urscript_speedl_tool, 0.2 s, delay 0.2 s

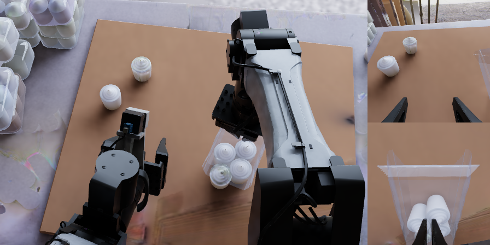R 103 723 328, 0 100 -1, 91 0 -40, 8. L -68 726 317, 21 45 87, 97 -1 -23, 61. Camera 806, 0 90 44, 100 0 0

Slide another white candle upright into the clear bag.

speedl(in_tool([0.000, 0.000, 0.000, 0.00, 0.00, 0.00]), a=5) # right
rq_move(255) # right
speedl(in_tool([0.036, -0.098, 0.055, -0.02, 0.00, 0.01]), a=5) # left
rq_move(88) # left
